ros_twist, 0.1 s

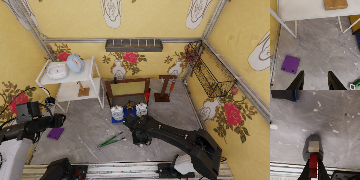R 147 -109 75, 0 -1 -100, 15 -99 1, 11. L 236 345 215, 62 0 -78, 2 -100 1, 44. Camera -63 -63 801, 65 -2 -76, -2 -100 1

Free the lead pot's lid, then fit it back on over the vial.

right_twist: {linear: {x: -0.002, y: 0.005, z: -0.014}, angular: {x: -0.01, y: 0.03, z: 0.00}}
right_gripper: {position: 0.034}
left_twist: {linear: {x: 0.000, y: 0.000, z: 0.000}, angular: {x: 0.00, y: 0.00, z: 0.00}}
left_gripper: {position: 0.044}
